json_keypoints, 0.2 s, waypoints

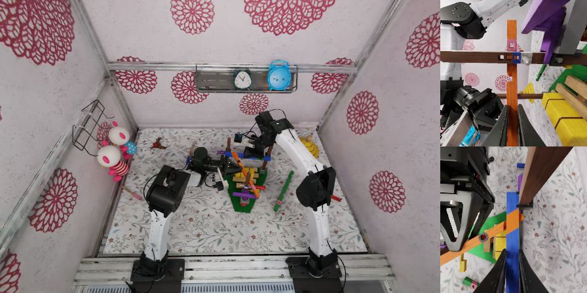R 435 -59 169, 8 49 -87, 99 -13 1, 18. L 364 -26 162, -15 -99 0, -1 0 -100, 17. Camera -93 83 909, 62 -3 -79, -2 -100 2
{"right": {"points": [425.9, -118.2, 273.3, 416.1, -56.3, 169.1, 454.2, -61.5, 169.6]}, "left": {"points": [382.0, 93.0, 161.7, 363.7, -25.6, 143.6, 364.0, -25.6, 180.2]}}

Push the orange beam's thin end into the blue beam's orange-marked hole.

{"right": {"points": [425.6, -118.2, 273.7, 424.6, -57.3, 169.8, 444.4, -60.0, 169.9]}, "left": {"points": [383.7, 94.0, 162.2, 367.0, -24.7, 144.8, 367.4, -24.9, 178.7]}}
